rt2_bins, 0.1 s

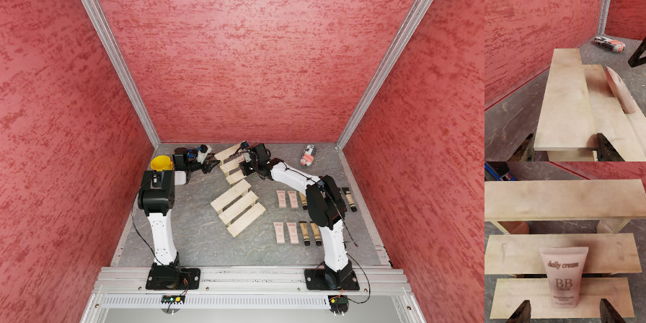R 487 27 122, 60 40 -69, 55 -83 0, 58. L 525 180 118, 54 -81 -20, -83 -55 -1, 51. Camera -120 50 894, 63 -1 -78, 0 -100 1

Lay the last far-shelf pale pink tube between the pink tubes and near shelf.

0 128 128 128 128 128 128 95 128 128 128 128 128 128 138
